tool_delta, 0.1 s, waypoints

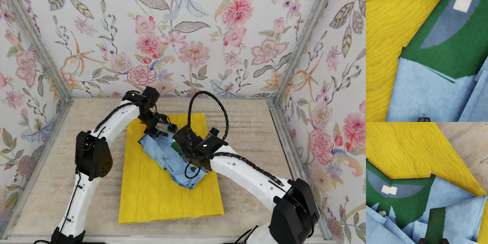R 63 716 422, 7 86 50, 86 21 -46, 12. L -74 780 577, 50 87 -1, -42 23 -88, 0. Camera 877, 0 77 64, 100 0 0

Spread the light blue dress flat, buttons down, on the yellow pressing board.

R503517492507503508496 L490523495499498494500
